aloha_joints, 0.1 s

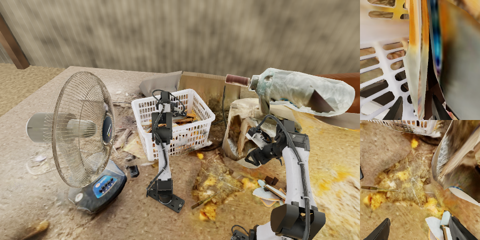R joints 15 81 95 -84 -26 -45, 253 -87 282, 20 51 -83, 91 -42 -4, 70. L joints 32 116 92 -22 21 111, 499 469 145, 75 5 -66, -66 -2 -75, 33. Camera -343 -53 951, 64 37 -67, 50 -87 0
[0.551, 2.028, 1.614, -0.380, 0.362, 1.935, 0.36, 0.255, 1.420, 1.666, -1.457, -0.455, -0.779, 0.77]

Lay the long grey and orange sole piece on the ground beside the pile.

[0.546, 2.027, 1.608, -0.375, 0.365, 1.926, 0.35, 0.255, 1.420, 1.666, -1.457, -0.455, -0.779, 0.76]
